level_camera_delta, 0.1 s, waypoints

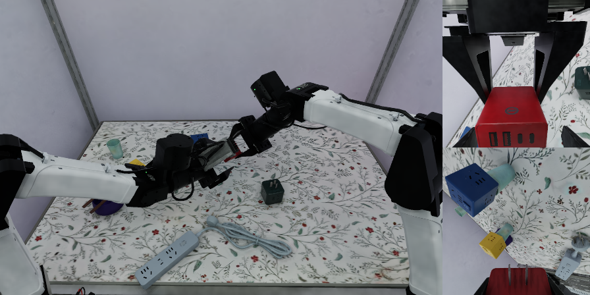R 29 462 532, -66 74 14, 49 56 -66, 48. L -4 465 502, 65 29 71, 48 56 -67, 74. Camera 650, -1 65 76, 100 2 0

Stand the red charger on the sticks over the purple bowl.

R500500500500500499485 L505487502502502495499
